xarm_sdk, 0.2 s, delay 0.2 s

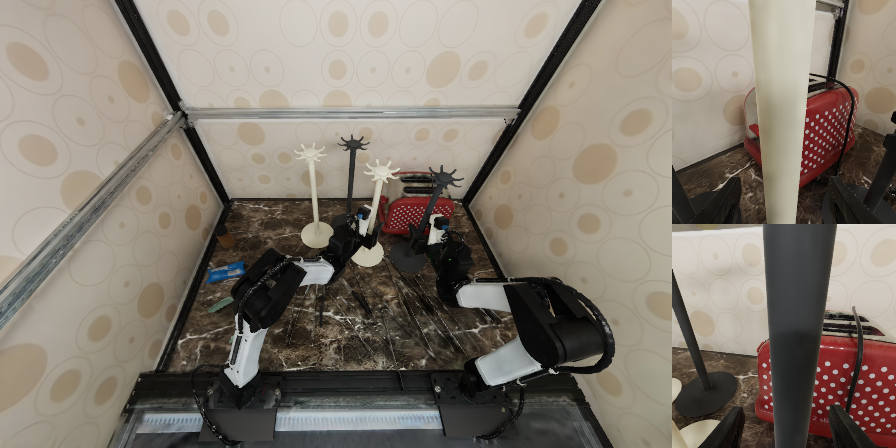R 433 -230 194, 98 17 -3, 17 -98 0, 61. L 458 -72 195, 77 -63 -2, -63 -77 0, 61. Camera -54 65 795, 64 -2 -77, -1 -100 1
right.set_servo_cartesian([433.3, -229.9, 194.3, -173.7, -88.5, 3.6])
right.set_gripper_position(570)
left.set_servo_cartesian([457.7, -71.8, 194.8, 172.4, -89.1, -31.7])
left.set_gripper_position(569)

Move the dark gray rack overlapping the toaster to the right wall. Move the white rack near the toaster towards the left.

right.set_servo_cartesian([433.3, -229.6, 194.3, -173.7, -88.5, 3.6])
right.set_gripper_position(165)
left.set_servo_cartesian([458.0, -71.5, 194.8, 175.7, -89.1, -34.9])
left.set_gripper_position(166)
